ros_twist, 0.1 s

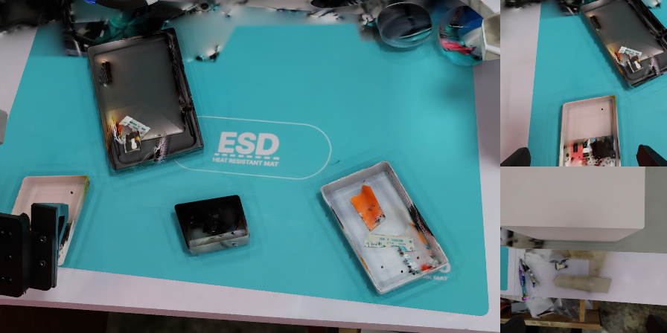R 276 -355 316, 46 2 -89, 0 -100 -2, 92. L 285 284 65, 71 -8 -70, -14 -99 -3, 82. Camera -2 -6 703, 45 12 -88, 6 -99 -11

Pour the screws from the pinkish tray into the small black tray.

right_twist: {linear: {x: 0.000, y: 0.000, z: 0.000}, angular: {x: 0.00, y: 0.00, z: 0.00}}
right_gripper: {position: 0.092}
left_twist: {linear: {x: -0.005, y: -0.002, z: -0.019}, angular: {x: 0.00, y: 0.05, z: -0.01}}
left_gripper: {position: 0.083}
